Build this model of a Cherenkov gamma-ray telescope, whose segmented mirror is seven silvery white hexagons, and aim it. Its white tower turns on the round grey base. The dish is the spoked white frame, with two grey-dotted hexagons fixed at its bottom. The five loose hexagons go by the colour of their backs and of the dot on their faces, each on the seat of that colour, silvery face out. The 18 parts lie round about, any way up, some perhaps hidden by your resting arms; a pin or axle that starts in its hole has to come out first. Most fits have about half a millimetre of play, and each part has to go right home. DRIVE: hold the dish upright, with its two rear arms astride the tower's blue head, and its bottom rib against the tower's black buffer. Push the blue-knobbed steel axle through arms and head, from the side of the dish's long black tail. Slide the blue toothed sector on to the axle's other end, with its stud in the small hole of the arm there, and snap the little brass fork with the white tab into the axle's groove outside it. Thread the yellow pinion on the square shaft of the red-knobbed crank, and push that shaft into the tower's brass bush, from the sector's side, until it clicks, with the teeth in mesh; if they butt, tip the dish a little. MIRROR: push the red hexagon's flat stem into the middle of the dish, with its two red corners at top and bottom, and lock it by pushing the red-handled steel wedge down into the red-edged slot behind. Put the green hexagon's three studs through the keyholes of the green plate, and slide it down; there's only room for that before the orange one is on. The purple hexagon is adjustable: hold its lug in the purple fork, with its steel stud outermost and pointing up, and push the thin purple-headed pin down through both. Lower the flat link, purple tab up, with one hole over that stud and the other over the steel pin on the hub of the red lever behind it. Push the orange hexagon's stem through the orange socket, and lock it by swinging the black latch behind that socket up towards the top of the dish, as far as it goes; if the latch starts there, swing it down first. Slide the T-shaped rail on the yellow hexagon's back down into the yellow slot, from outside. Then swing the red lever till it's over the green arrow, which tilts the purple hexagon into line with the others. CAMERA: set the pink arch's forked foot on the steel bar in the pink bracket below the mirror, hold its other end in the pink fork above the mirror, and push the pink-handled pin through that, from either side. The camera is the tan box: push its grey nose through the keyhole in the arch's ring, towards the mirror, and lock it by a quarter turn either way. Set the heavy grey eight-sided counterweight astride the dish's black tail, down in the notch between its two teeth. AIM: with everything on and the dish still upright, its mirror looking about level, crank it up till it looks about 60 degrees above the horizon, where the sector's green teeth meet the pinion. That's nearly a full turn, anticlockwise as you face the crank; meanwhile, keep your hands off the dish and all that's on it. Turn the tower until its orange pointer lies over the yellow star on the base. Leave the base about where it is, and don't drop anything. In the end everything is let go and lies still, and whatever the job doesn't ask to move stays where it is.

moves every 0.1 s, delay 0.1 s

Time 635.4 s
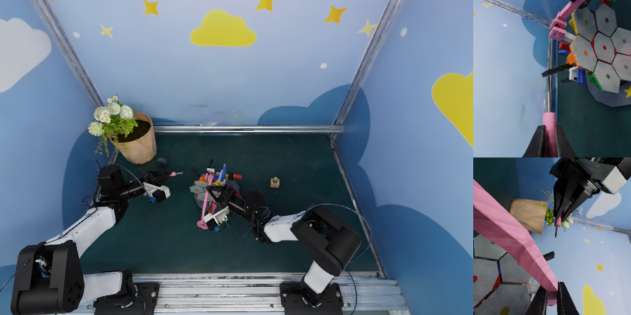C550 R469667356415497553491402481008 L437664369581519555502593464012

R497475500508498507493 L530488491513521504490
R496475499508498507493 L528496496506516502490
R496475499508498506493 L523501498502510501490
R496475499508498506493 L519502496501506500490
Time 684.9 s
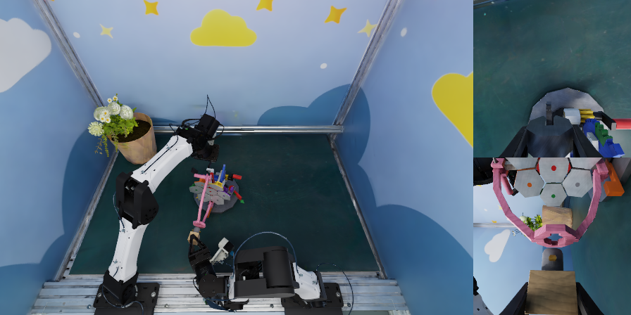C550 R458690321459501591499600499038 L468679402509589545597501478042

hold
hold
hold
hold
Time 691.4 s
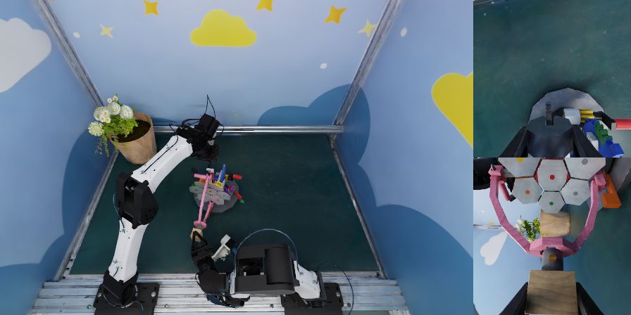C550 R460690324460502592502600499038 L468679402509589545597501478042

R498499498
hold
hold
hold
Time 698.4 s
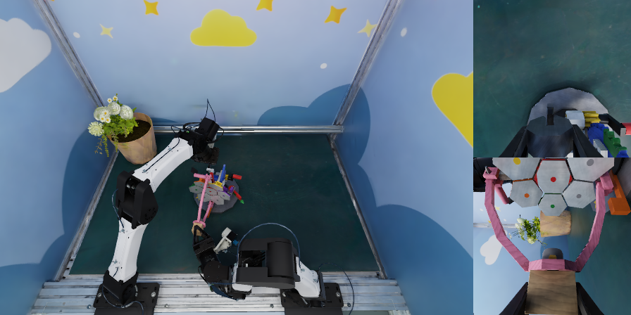C550 R460690329457502590501600499038 L468683402509589544597501478042

L500496501
L500497501
L500498501
hold
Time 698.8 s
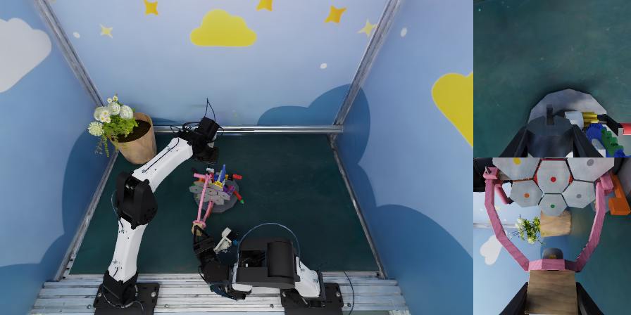C550 R460690329457502590501600499038 L468682402510589545597500477042

hold
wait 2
L500502500
L500505501
L500507501
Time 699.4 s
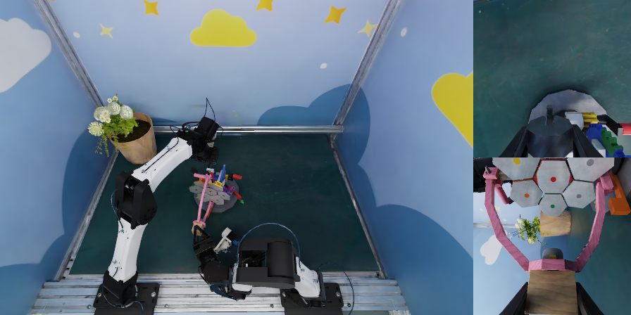C550 R460690329457502590501600499038 L468682402511589545597500477042

L500508501
L501508501
L501507501
L501506501
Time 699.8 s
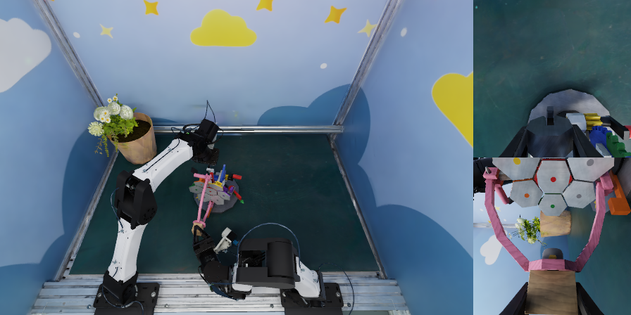C550 R460690329457502590501600499038 L467685402510589544597500477042

L500506500
L500504500
hold
hold
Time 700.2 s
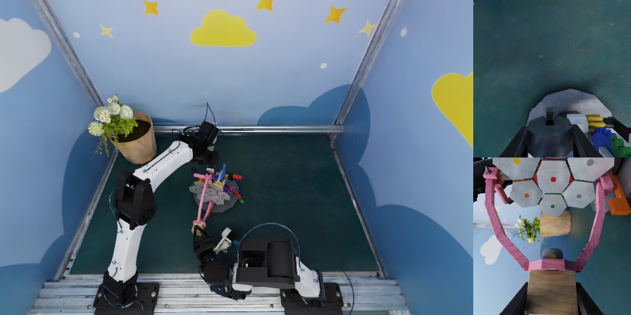C550 R460690329457502590501600499038 L467687402511589544597500477042

hold
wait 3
L500502500
L500504501
L500506501
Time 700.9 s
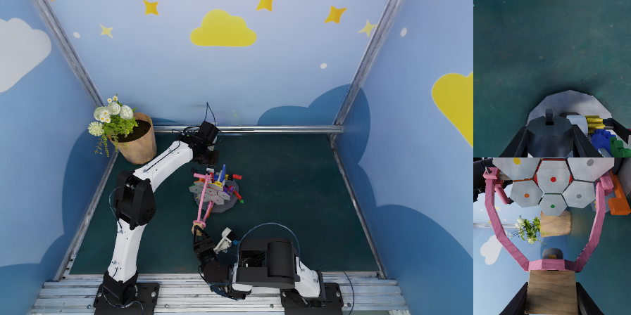C550 R460690329457502590501600499038 L468687402511589545597500477042

L500507501
L500508501
L500508501
L500508501
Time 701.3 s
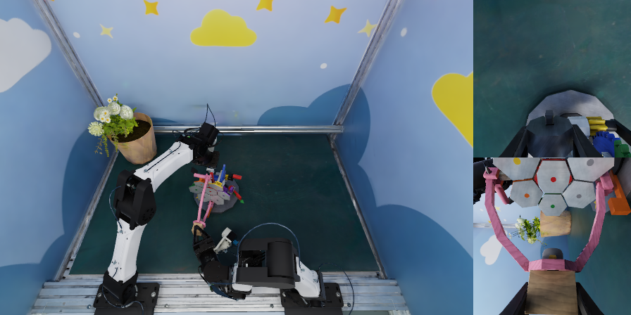C550 R460690329457502590501600499038 L468689402511589545597500477042

L500508500
L500505500
hold
hold
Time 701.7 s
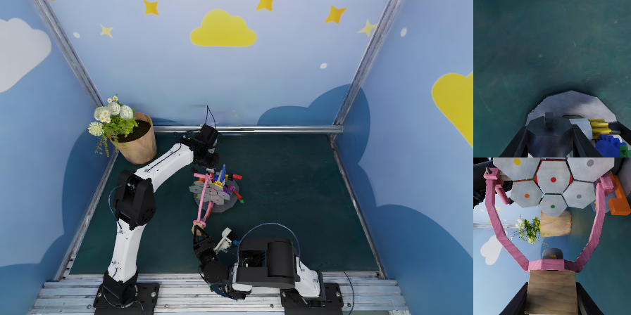C550 R460690329457502590501600499038 L468691402511589545597500477042

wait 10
L499501500499500500514
L500501500499500500512
L500502500499500500512
L499502499
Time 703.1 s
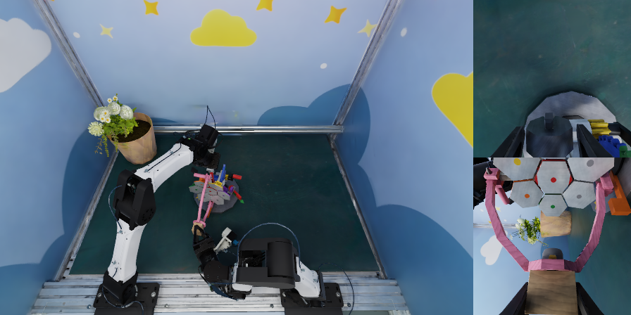C550 R460689329457502590501600499038 L468691402511588545597500477054

L499502499
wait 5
L499498498
L499494497
L499487496
L499481495
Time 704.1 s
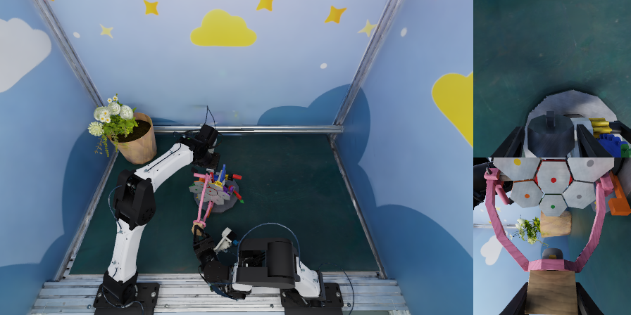C550 R460689330457501590501600499038 L467691402511589544597500477054

L499476495500500500500
L499474494
R499504499498499494490 L495466498501499498500
R499507499497498488490 L491462500501499497500
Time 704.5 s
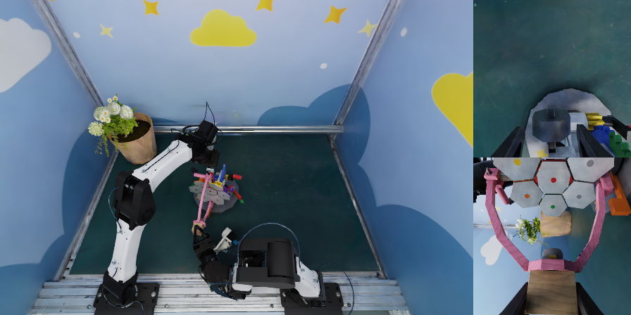C550 R460689330457502590501600499038 L467685402511589545597500477054

R499507499497498486490 L481459499502500491500
R499507499497498486490 L474459497503501487500
R499507499497498488490 L474465493503503485500
R499509499497498486490 L476472489505508485500
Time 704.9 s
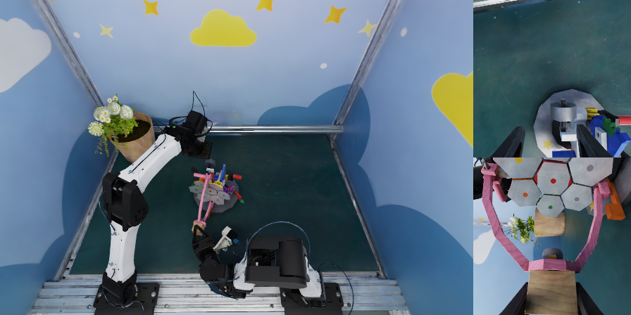C550 R461689329458508590511599496038 L459673403515587547598493480054

R499510500497498484490 L479480486507513486500
R499510500497498483490 L481486483507516487500
R499510500497499482490 L481486482509517489500
R500510500497499482490 L482486481512518490500
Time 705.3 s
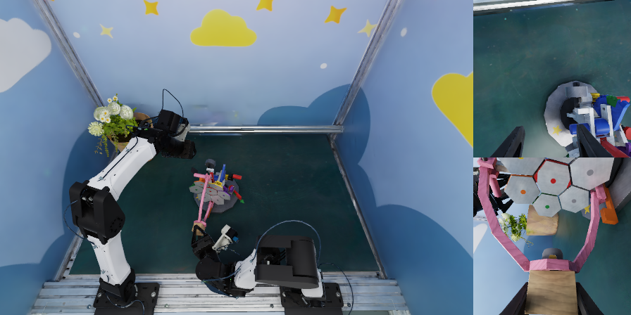C550 R461690329458516590524597494038 L445667397529582549595482474054

R500510500497499483490 L483488477512519491500
R501510500497499482490 L484490475514520492500
R501509500496499482490 L485492473516520492500
R502509500496499482490 L489495473515520493500
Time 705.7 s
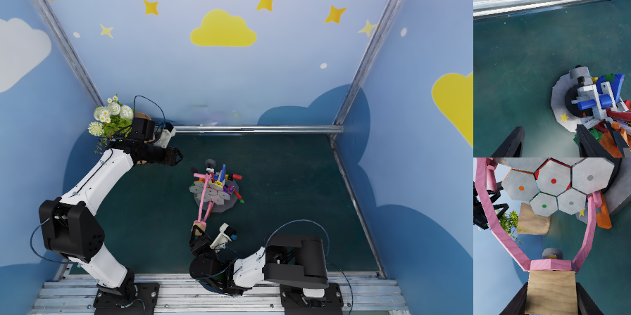C550 R461690329461522589535593492038 L436665389539576551590479462054

R503509500496499482490 L491496471516520494500
R503509500496499481490 L493496471518520495500
R503509500496499483490 L495498472517519495500
R504508500495499482490 L496499470518519496500
